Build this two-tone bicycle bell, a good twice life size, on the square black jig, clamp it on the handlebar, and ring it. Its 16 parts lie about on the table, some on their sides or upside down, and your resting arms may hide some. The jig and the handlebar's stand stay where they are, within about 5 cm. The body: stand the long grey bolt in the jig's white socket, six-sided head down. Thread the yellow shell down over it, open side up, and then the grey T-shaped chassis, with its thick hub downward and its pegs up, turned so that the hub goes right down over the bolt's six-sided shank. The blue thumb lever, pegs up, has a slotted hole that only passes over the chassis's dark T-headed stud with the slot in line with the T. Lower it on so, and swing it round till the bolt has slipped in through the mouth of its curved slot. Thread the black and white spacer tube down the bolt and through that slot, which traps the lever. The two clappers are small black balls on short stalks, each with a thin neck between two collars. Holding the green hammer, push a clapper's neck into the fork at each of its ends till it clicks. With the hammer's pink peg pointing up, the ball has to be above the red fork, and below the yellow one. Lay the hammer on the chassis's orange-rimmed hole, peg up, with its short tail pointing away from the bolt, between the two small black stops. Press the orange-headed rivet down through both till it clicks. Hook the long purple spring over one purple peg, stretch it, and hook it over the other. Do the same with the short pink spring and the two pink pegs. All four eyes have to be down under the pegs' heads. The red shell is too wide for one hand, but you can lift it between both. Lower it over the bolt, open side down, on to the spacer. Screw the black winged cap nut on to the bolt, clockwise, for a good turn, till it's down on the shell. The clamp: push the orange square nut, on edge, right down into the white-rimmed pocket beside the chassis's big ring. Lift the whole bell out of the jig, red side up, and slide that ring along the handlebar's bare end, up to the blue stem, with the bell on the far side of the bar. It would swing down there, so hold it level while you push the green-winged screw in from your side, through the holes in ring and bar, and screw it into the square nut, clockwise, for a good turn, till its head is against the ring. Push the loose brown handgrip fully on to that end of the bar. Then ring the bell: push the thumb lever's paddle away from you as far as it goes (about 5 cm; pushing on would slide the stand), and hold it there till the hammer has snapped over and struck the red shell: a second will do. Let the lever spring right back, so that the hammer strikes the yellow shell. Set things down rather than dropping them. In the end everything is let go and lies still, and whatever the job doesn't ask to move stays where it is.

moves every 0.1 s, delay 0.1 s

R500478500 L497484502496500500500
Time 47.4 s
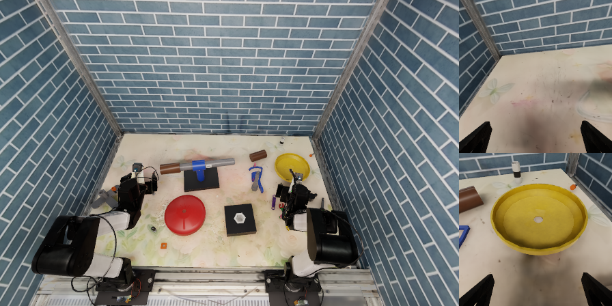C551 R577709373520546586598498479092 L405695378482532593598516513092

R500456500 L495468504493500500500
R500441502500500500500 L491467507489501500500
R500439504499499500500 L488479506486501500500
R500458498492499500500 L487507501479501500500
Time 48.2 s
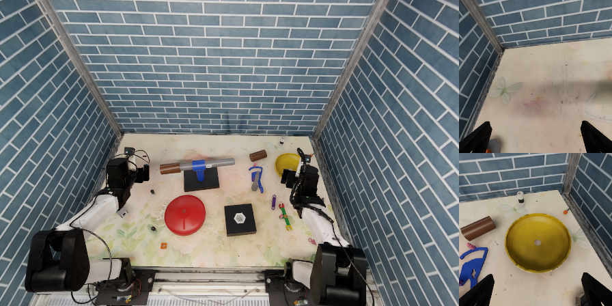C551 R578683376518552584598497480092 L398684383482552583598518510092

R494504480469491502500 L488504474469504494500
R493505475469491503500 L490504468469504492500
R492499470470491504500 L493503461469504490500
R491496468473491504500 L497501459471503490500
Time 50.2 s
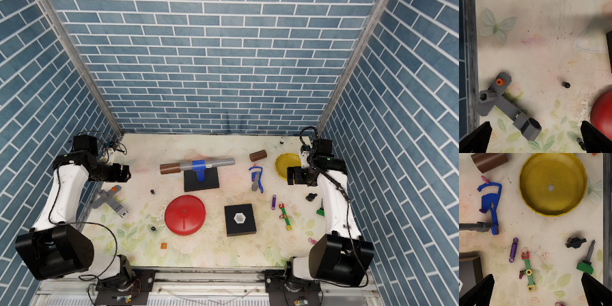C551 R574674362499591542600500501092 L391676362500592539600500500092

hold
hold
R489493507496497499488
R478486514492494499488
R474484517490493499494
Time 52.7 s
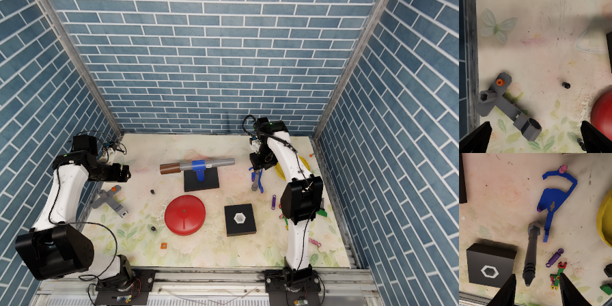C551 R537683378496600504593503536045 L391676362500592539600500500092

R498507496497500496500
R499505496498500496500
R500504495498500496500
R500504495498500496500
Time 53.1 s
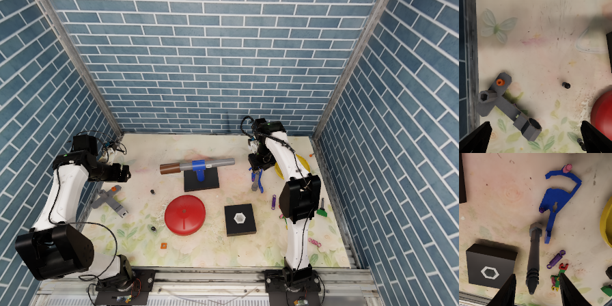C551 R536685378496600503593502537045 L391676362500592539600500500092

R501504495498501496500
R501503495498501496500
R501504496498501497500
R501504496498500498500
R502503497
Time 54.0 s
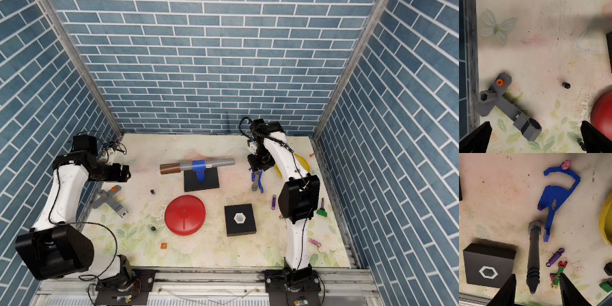C551 R536685377499600502593500536045 L391676362500592539600500500092

hold
hold
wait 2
R499513499499499500500
R498525498
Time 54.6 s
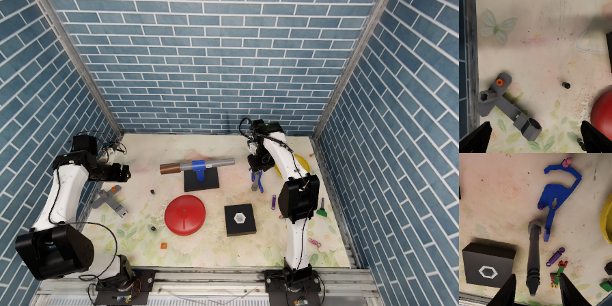C551 R536686377500600501593500536045 L391676362500592539600500500092

R497526499
R496516505503499501500
R495505511507499502500
R496503510507499502500
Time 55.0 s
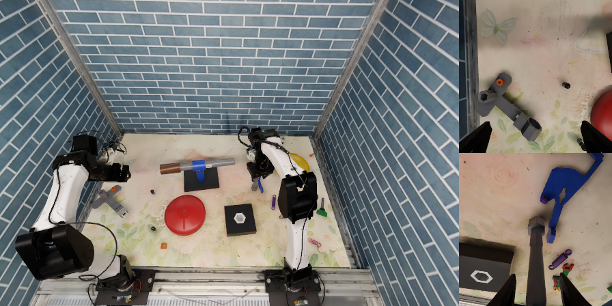C551 R536695374502600494593501537045 L391676362500592539600500500092

R497501507505499502500
R497496507505499502500
R497492507506499502460
R497492506505499502460
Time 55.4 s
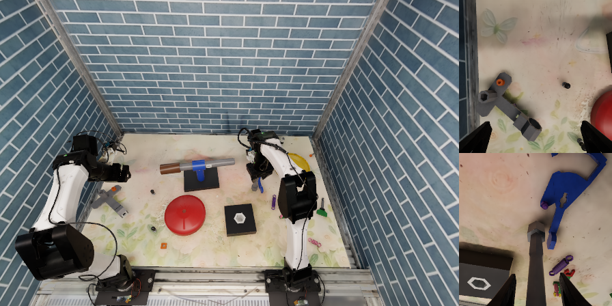C551 R536698375501600495593500537034 L391676362500592539600500500092

R498492505505499501478
R498492505505499501487
R498492505504499501487
R498492505504499501487
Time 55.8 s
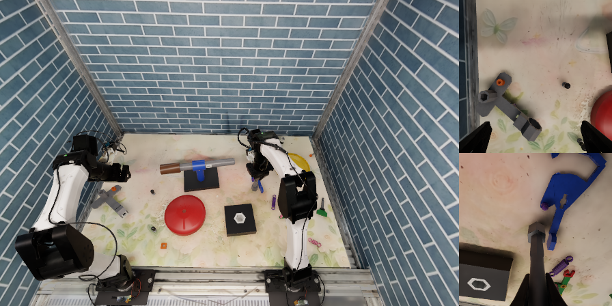C551 R536698375501600496593500537015 L391676362500592539600500500092

R499482504504499501490
R499473503503500501490
R500464501
R501460499
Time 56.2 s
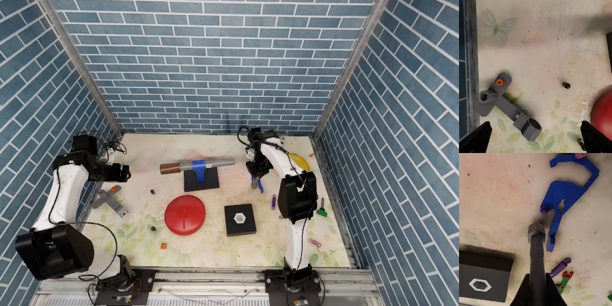C551 R535693378500600501593500537015 L391676362500592539600500500092

R502473494
R503487491496500499490
R503498489495500498490
R503500492495500499490
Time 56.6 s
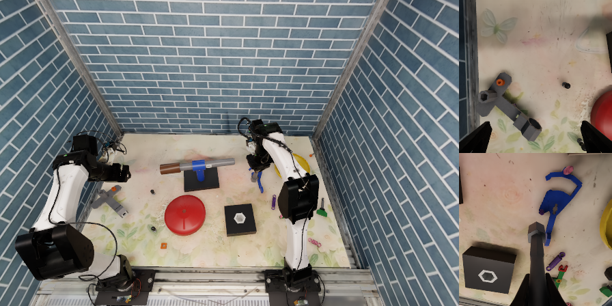C551 R535686378499600503593500537015 L391676362500592539600500500092

R502500494496500499490
R502500495497500499490
R501500497
hold
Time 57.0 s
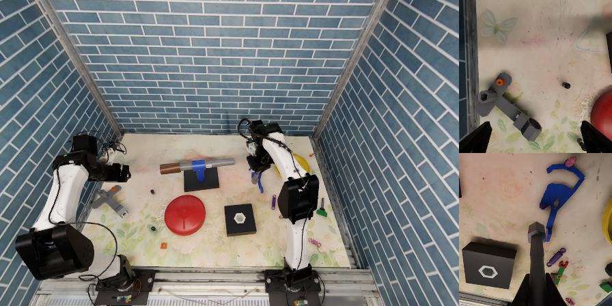C551 R535686376500600501593500538015 L391676362500592539600500500092

hold
hold
R500503501
R500503501
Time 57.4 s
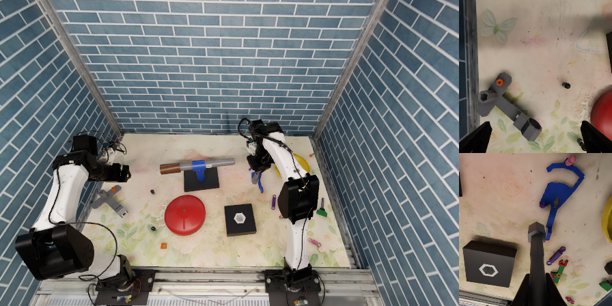C551 R535685376500600500593500538015 L391676362500592539600500500092

R500503501
R500503501
R500503500
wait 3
R495494488500498500490
R490487476500496500490
R485480465500494500490
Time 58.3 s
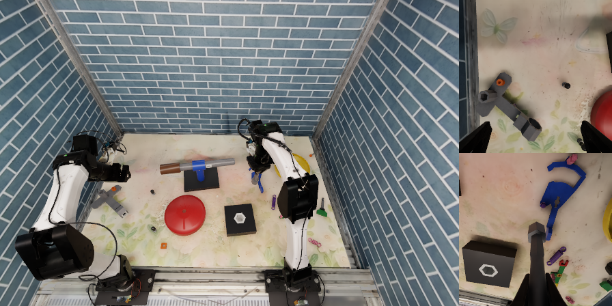C551 R534686375501600499592500538015 L391676362500592539600500500092

R488475469502496501490
R489474466503496501490
R490480462502497501490
R487486455501496500490
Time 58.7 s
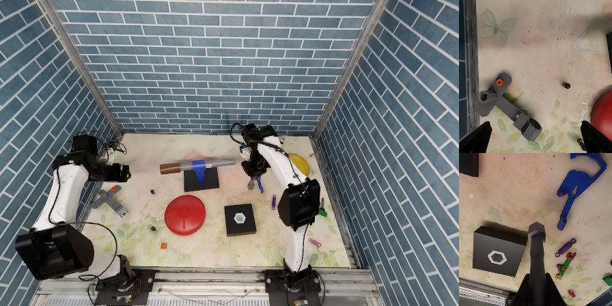C551 R529682365501600498589500546015 L391676362500592539600500500092

R489488466502497501490
R488491468503497501490
R488496468503497501490
R486500462503496501490
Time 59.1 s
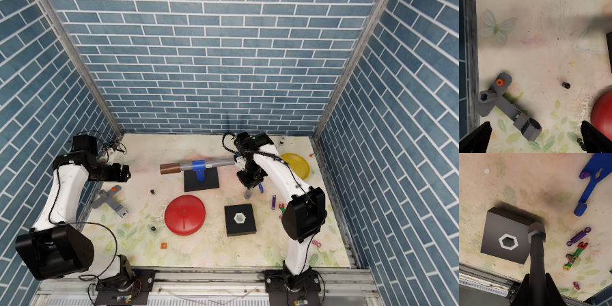C551 R524681354502600497586500551015 L391676362500592539600500500092

R488498470503497502490
R490499477504499503490
R492502484504500503490
R493505483504500502490
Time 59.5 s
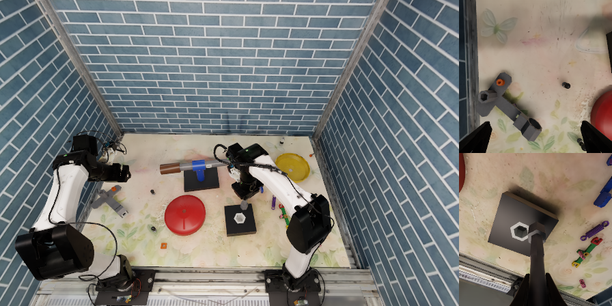C551 R520683344503600496582499557015 L391676362500592539600500500092

R493504485503500502490
R494501489504501503490
R496499492504501503490
R497499492504501503490
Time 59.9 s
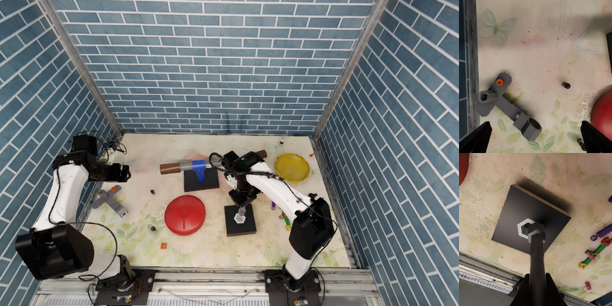C551 R518686339504600496581499559015 L391676362500592539600500500092

R497498492503501503490
R497499492503501502490
R497499492503501502490
R498498494503501502490
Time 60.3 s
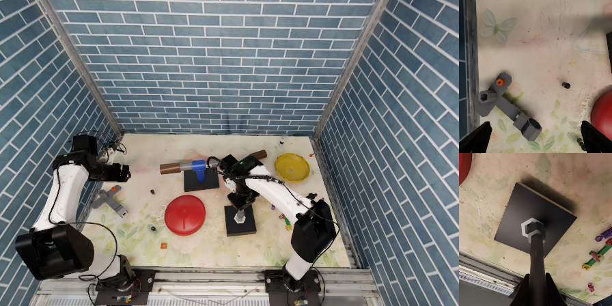C551 R517688337503600497580499560015 L391676362500592539600500500092

R500496496503501502490
R501494499503502503490
R501494499503502502490
R501495498503502502490
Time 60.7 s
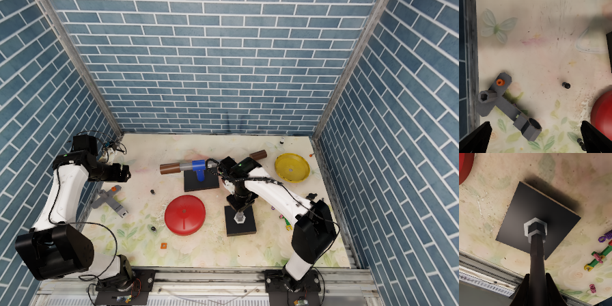C551 R516688336503600497580499560015 L391676362500592539600500500092

R502495498502502502490
R501495498
R500497499
hold
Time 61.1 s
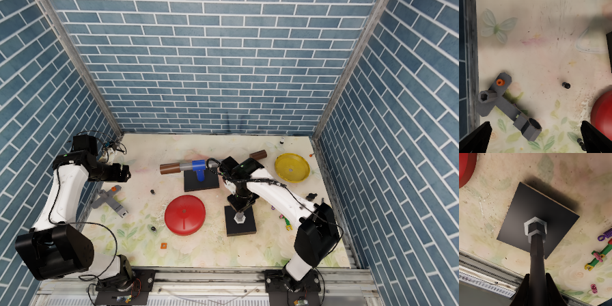C551 R516687336502600499581499559015 L391676362500592539600500500092

hold
hold
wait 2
R500503499500499500490
R500505497500498501490
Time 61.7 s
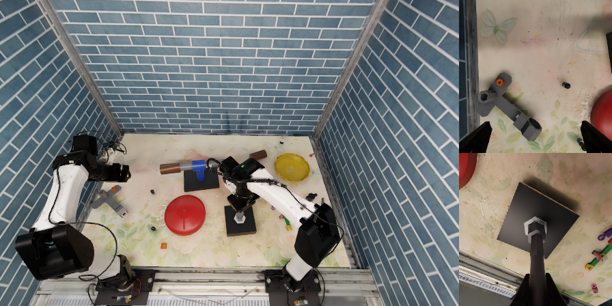C551 R516687336501600499581499558015 L391676362500592539600500500092

R500504497
hold
R498498501
R499499501
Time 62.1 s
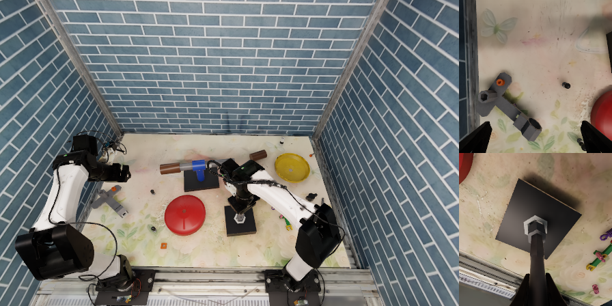C551 R517688335502600499581499559015 L391676362500592539600500500092

hold
hold
hold
hold
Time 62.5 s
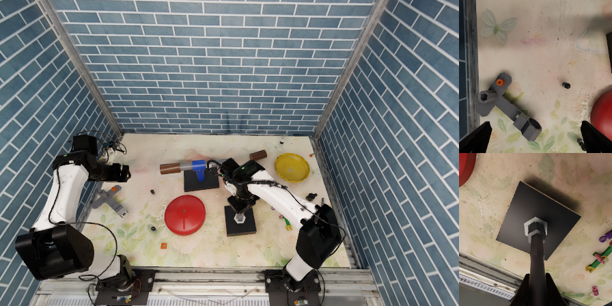C551 R517688335501600500580499559015 L391676362500592539600500500092

hold
R500500500499500499490
R499500500498501498490
R498500501497501498490
R498500501496501497490
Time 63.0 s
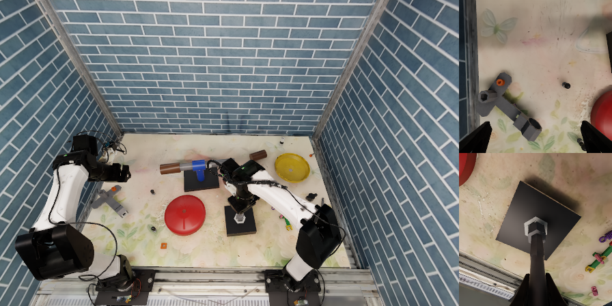C551 R517688335501600500580499560015 L391676362500592539600500500092

R497500502496501497490
R498502501496501497490
R499505500497501498490
R499508499497501498490
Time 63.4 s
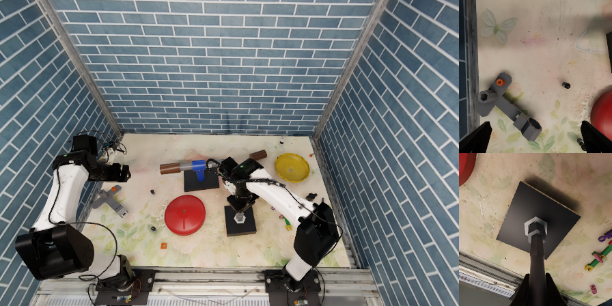C551 R516688336502600499580499560015 L391676362500592540600500500092

R499509500497501498490
R499511500497501498490
R499514500497501498490
R499515499497501498490
R499513500498501499490
R498510501
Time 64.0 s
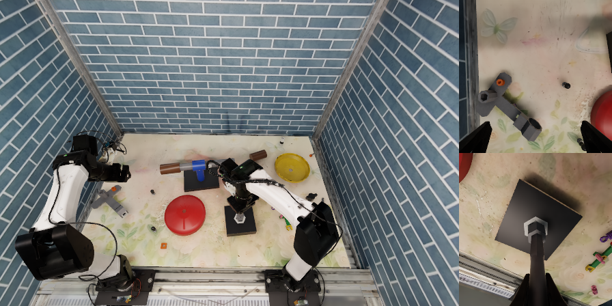C551 R517689335503600498580499560015 L391676362500592540600500500092

R498507501
R499506501
R499506501
R499506501
R499505502
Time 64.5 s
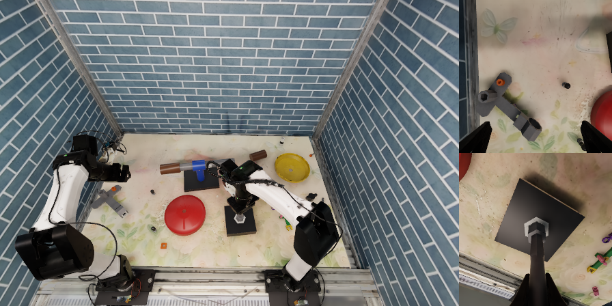C551 R516690335502600498580500560015 L391676362500592540600500500092

R499504501
R499503501
hold
hold
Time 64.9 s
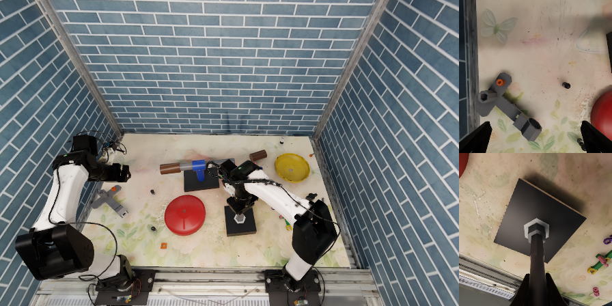C551 R516692335503600497580500560015 L391676362500592540600500500092

hold
R500504500500500500509
R500507500
R500510500
R500511500
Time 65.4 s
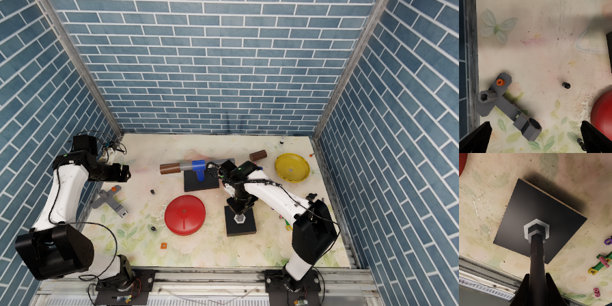C551 R516693335503600497580499560015 L391676362500592540600500500092

R500510500
R500510500
R500509500
R500506500
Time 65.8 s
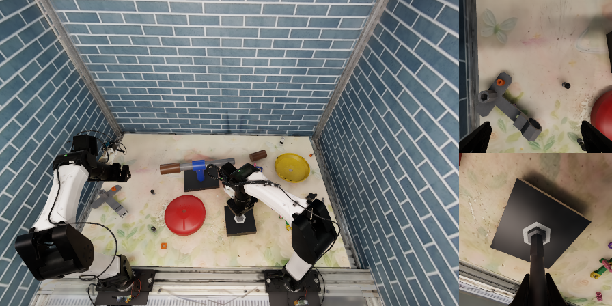C551 R516696335503600497580499560015 L391676362500592540600500500092

R500503500
hold
hold
R500501500500500500514
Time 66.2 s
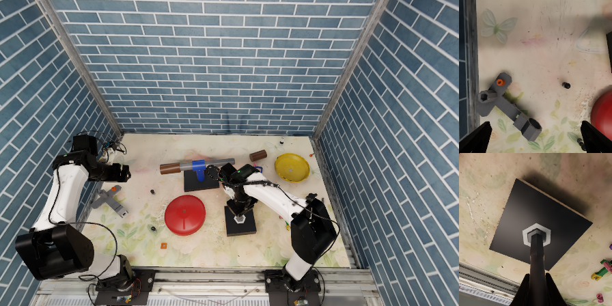C551 R516696335503600497580499560015 L391676362500592540600500500092

R500501500500500500513
R501501499499500499507
R502501498
R502501498
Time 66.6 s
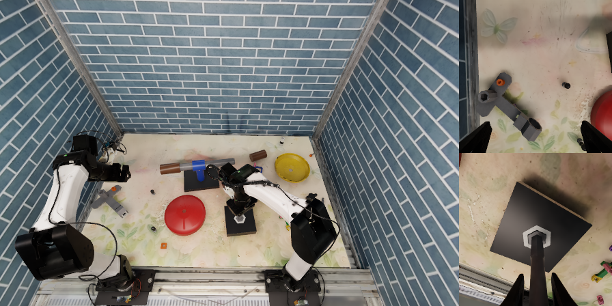C551 R516697336503600497580500560028 L391676362500592540600500500092

R502501498
R502500498
R502500498
R502500498
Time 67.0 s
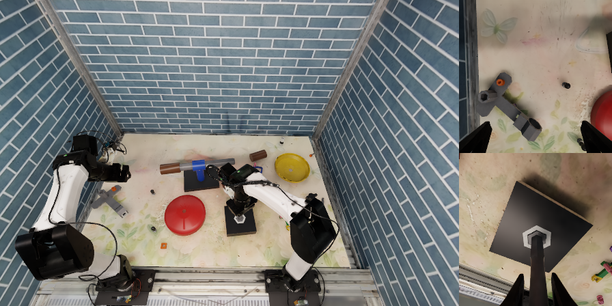C551 R516697336503600497580499560028 L391676362500592540600500500092

R501499499
hold
hold
hold
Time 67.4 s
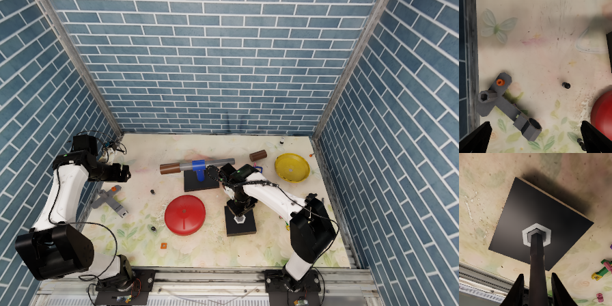C551 R516697335504600496580499560028 L391676362500592540600500500092

hold
hold
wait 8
R499486500
R499472501
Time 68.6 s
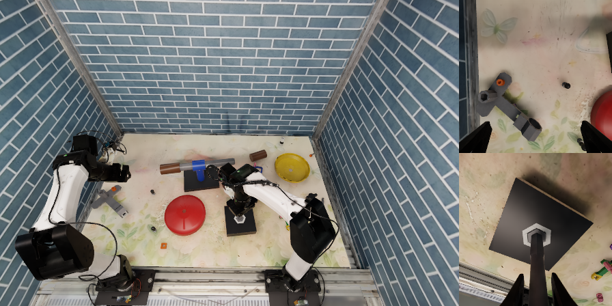C551 R516696335504600496580499560028 L391676362500592540600500500092

R499461501
R501458498
R509463497498503498500
R515466498497506497500
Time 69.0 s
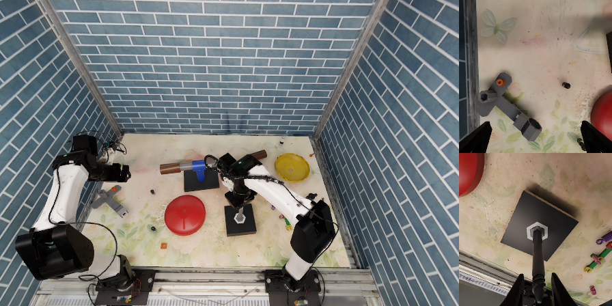C551 R514682338500600500580500559028 L391676362500592540600500500092

R527479504496513497500
R535490511496520497500
R541500515496524497500
R539503517498525498500
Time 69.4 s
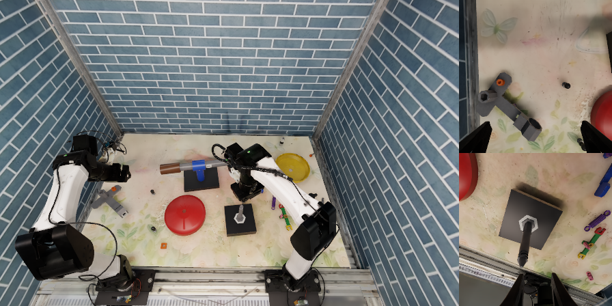C551 R521676341501600498588500548028 L391676362500592540600500500092

R536505519499525499500
R535506519500525499500
R534509520500525499500
R534511521500526499500
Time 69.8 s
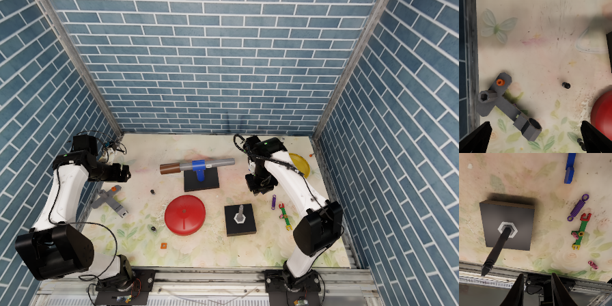C551 R533676347502600497597499523028 L391676362500592540600500500092

R534514523500526500500
R534515524501526500500
R534515525502526500500
R533515524502525500500
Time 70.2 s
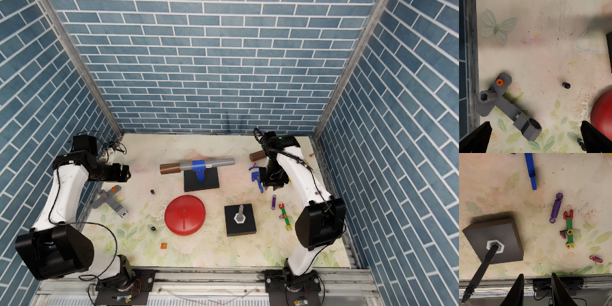C551 R545679354501600496600498495028 L391676362500592540600500500092

R533516525502526500500
R533517526502526500500
R533516527502526500500
R534515528503526500500
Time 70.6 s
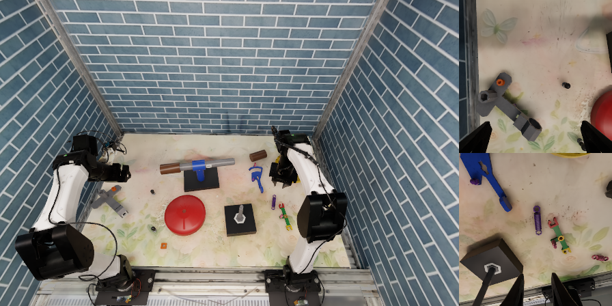C551 R556684360501600495595497469028 L391676362500592540600500500092

R534514529504526500500
R534515528504526500500
R534516528504526499500
R534517528504527499500
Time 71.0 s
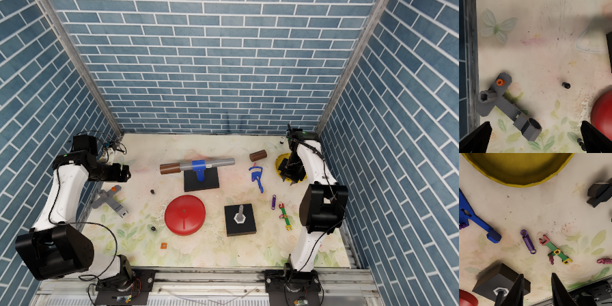C551 R568689367501600495583497445028 L391676362500592540600500500092

R535518529504527499500
R536519529504527499500
R525514521504519500500
R523514518503518500500
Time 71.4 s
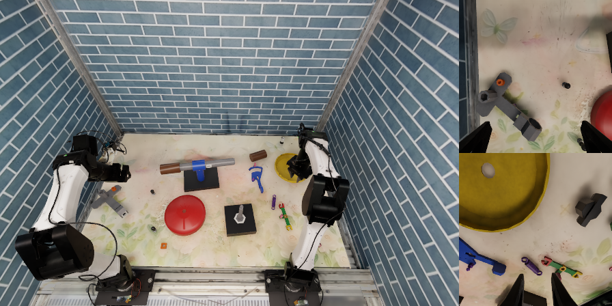C551 R578695374501600496566497425028 L391676362500592540600500500092

R521513517503517500500
R522515519503517499500
R516513514503512500500
R515511511502511500500
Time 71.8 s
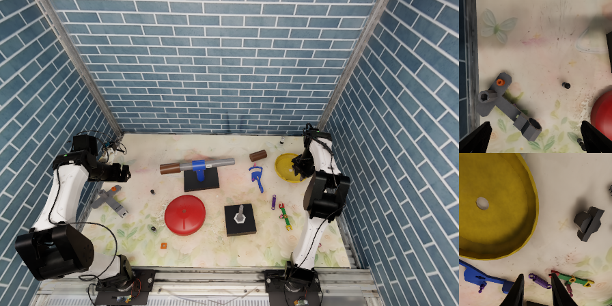C551 R585699379501600497552497415028 L391676362500592540600500500092

R514508511503510500500
R514509512502510500500
R513510510502509500500
R511509509502508500500
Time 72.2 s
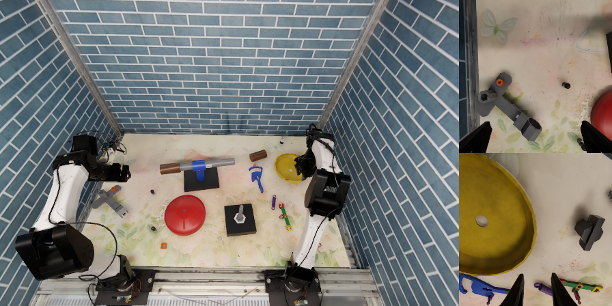C551 R588701381501600498545498411028 L391676362500592540600500500092

R510508508502507500500
R510507508502506500500
R511507509502506500500
R510507507501505500500
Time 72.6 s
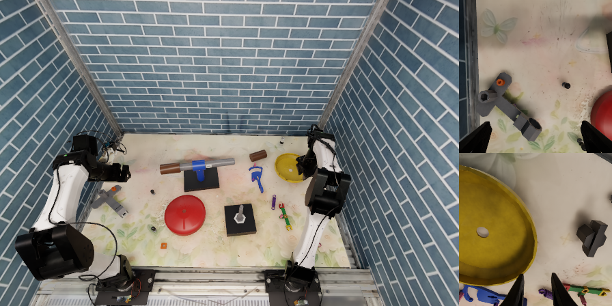C551 R590703382501600498540498408028 L391676362500592540600500500092

R507506506501504500500
R505504504501503500500
R504503503
R504503503
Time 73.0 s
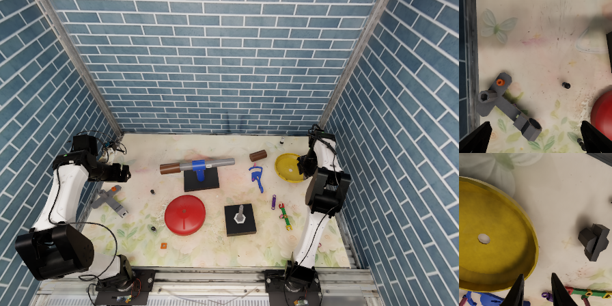C551 R591704383501600498537498407028 L391676362500592540600500500092

R504503503
R504503502
R503502502
R501501501
